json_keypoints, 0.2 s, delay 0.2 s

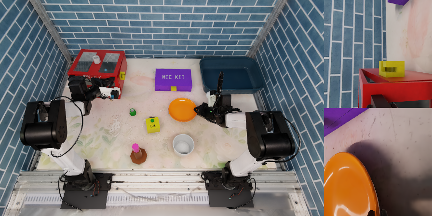R 351 -202 31, 55 52 -65, -4 -76 -65, 5. L 460 242 133, 80 -53 -27, -32 1 -95, 16. Camera -118 -8 833, 51 -1 -86, -1 -100 1
{"right": {"points": [284.8, -264.1, 108.7, 351.7, -192.2, 38.7, 350.7, -211.0, 22.8]}, "left": {"points": [364.2, 305.8, 165.7, 454.7, 242.0, 115.9, 466.3, 241.8, 150.5]}}

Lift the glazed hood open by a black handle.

{"right": {"points": [283.8, -264.7, 96.3, 353.8, -195.3, 27.1, 353.1, -210.4, 14.1]}, "left": {"points": [382.4, 303.0, 235.9, 473.9, 238.3, 189.3, 485.5, 240.2, 223.6]}}
